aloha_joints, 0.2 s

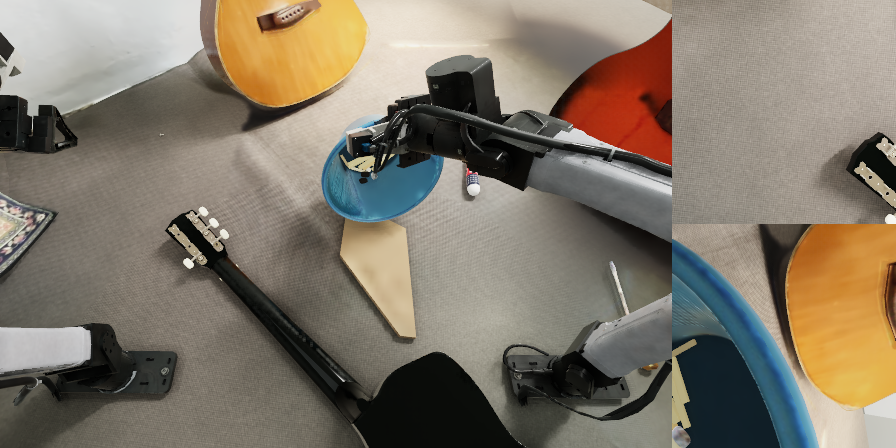R joints 43 93 78 -16 1 -72, 361 -60 257, 63 58 -51, 56 11 82, 7. L joints 12 77 99 -84 6 12, 277 446 313, 47 1 -88, -1 -100 -2, 92. Camera -84 5 707, 49 1 -87, 1 -100 0
[0.210, 1.351, 1.730, -1.469, 0.096, 0.210, 1.00, 0.758, 1.632, 1.367, -0.278, 0.020, -1.260, 0.08]

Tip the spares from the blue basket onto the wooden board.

[0.210, 1.351, 1.730, -1.469, 0.096, 0.210, 1.00, 0.770, 1.612, 1.318, -0.231, 0.046, -1.262, 0.00]
